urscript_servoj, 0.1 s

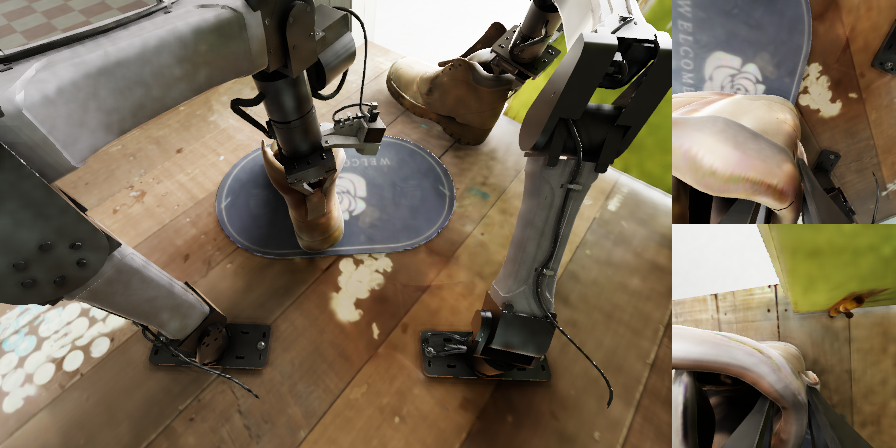R joints -10 135 141 -74 6 36, 524 -338 155, 34 -17 -93, -71 -69 -13, 31. L joints -36 89 85 -83 9 34, 211 50 177, -5 -14 -99, -94 -33 9, 27. Camera -81 -4 546, 52 5 -85, 4 -100 -3
servoj([-0.1725, 2.3593, 2.4671, -1.2951, 0.1117, 0.6203]) # right
rq_move(168) # right
servoj([-0.6262, 1.5498, 1.4901, -1.4545, 0.1524, 0.5996]) # left
rq_move(179) # left

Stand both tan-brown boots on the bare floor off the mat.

servoj([-0.1887, 2.2996, 2.4860, -1.3385, 0.1143, 0.5950]) # right
rq_move(255) # right
servoj([-0.6259, 1.5368, 1.5438, -1.4435, 0.1207, 0.6089]) # left
rq_move(255) # left
